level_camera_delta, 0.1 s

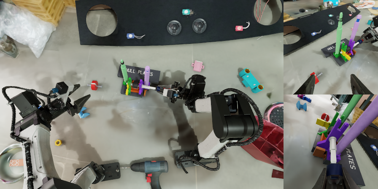R 91 755 273, -93 24 29, 15 -46 87, 25. L -237 604 208, 65 34 68, 72 1 -69, 60. Camera 829, 0 95 31, 100 0 0

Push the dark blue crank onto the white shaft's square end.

R500503500499500500475 L500500500500500500501
